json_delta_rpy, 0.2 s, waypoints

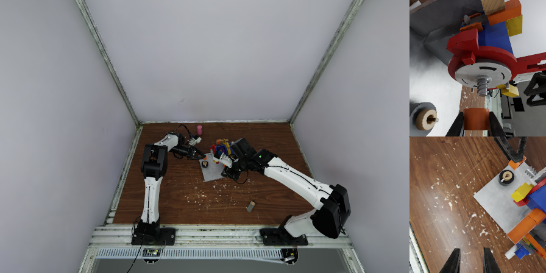R 245 -33 188, 20 50 -84, 88 -47 -7, 26. L 386 75 107, -22 -95 -20, -36 -11 93, 27. Camera -130 49 910, 64 2 -77, 0 -100 -2

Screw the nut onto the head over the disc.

{"right": {"position": {"x": 0.0, "y": 0.1, "z": -0.1}, "rotation": {"roll": 0.0, "pitch": 0.0, "yaw": 0.1}}, "left": {"position": {"x": -1.8, "y": -0.9, "z": 6.9}, "rotation": {"roll": -0.4, "pitch": -0.1, "yaw": 0.0}, "grip": 0.15}}
